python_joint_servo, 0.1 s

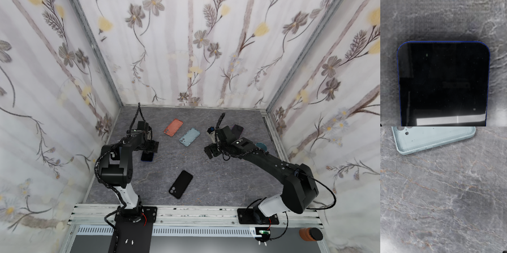R joints 35 88 64 -32 0 0, 325 -80 129, 45 31 -84, 57 -82 0, 94. L joints 1 102 61 -35 2 4, 359 305 27, 25 -1 -97, -7 -100 -1, 95. Camera -109 72 891, 60 -3 -80, 1 -100 4
right.servo_j([0.604, 1.537, 1.110, -0.551, 0.006, 0.000])
right.gripper.move(0.094)
left.servo_j([0.018, 1.776, 1.065, -0.610, 0.027, 0.078])
left.gripper.move(0.095)

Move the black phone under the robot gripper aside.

right.gripper.move(0.095)
left.servo_j([0.017, 1.786, 1.028, -0.571, 0.024, 0.070])
